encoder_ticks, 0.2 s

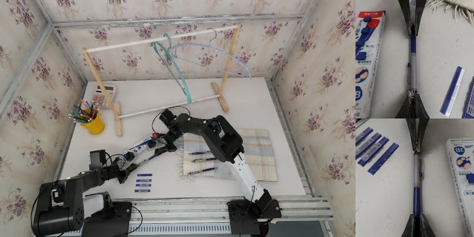R joints 43 136 95 -38 -47 -74, 257 110 14, -41 62 -67, 84 55 -1, 8. L joints 9 71 7 -1 46 55, 192 211 16, 41 -67 -62, -85 -53 2, 5. Camera -129 -7 923, 54 1 -84, -1 -100 -2
2541,3601,3133,1617,1510,1203,8,2148,2852,2126,2036,2577,2677,5

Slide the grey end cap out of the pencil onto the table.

2540,3597,3126,1617,1520,1208,0,2193,2851,2130,1986,2594,2736,0
